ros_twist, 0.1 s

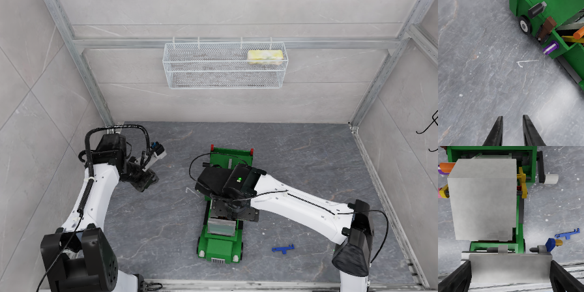R 218 20 191, 27 -3 -96, -13 -99 -1, 83. L 339 284 182, 38 -36 -85, -69 -72 0, 24. Camera -111 65 899, 63 0 -78, 0 -100 0

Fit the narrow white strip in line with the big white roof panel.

right_twist: {linear: {x: -0.012, y: 0.014, z: -0.014}, angular: {x: -0.01, y: 0.06, z: 0.00}}
right_gripper: {position: 0.042}
left_twist: {linear: {x: 0.000, y: 0.000, z: 0.000}, angular: {x: 0.00, y: 0.00, z: 0.00}}
left_gripper: {position: 0.024}
